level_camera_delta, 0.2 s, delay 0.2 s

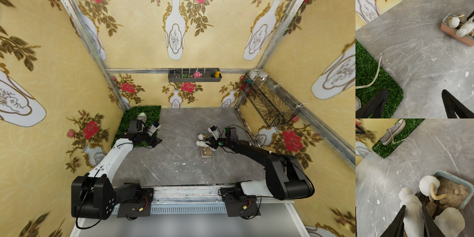R 201 697 366, -75 55 36, 62 40 68, 27. L -149 633 370, 53 72 45, 66 -2 -75, 92. Camera 789, -1 77 64, 100 1 0

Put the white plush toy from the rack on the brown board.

R495502498501496503495 L500500500500500500501
